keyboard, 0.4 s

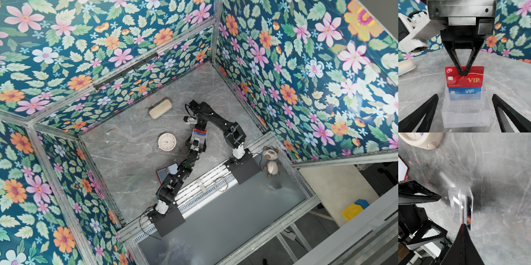R 4 1282 305, -10 94 -31, 25 33 91, 0. L -10 1296 244, 27 19 94, 96 2 -28, 94. Camera 1388, 0 98 21, 100 0 0

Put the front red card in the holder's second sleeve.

R> a6 r26 s10 k1 e1 j1 x1 L> a38 r4 s42 k5 e8 j4
